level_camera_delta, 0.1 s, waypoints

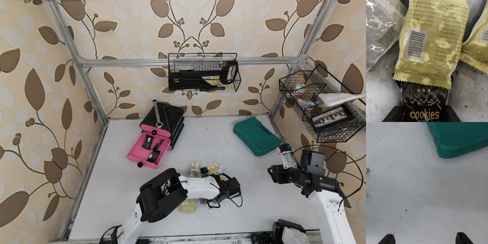R 401 689 378, -8 76 64, 99 0 12, 55. L 107 855 344, -12 91 40, 97 1 25, 38. Camera 870, 0 72 69, 100 0 0

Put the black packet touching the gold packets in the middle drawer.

R500500500500500499501 L502497502502500498496
